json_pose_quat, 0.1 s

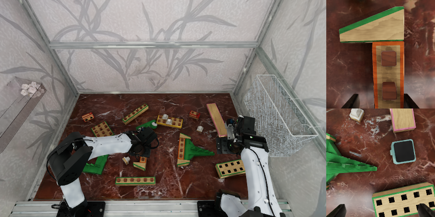R 230 -347 171, 43 -1 -90, -1 -100 1, 82. L 274 56 34, 33 -2 -94, -10 -99 -1, 50. Camera -130 -57 876, 64 0 -77, 0 -100 -1
{"right": {"position": [0.230, -0.347, 0.171], "rotation": [0.005, 0.976, -0.004, 0.218], "gripper": 0.082}, "left": {"position": [0.274, 0.056, 0.034], "rotation": [0.002, 0.984, -0.051, 0.168], "gripper": 0.050}}

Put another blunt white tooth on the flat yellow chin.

{"right": {"rotation": [0.004, 0.976, -0.004, 0.218]}, "left": {"position": [0.260, 0.064, 0.075], "rotation": [0.034, 0.979, -0.103, 0.172]}}
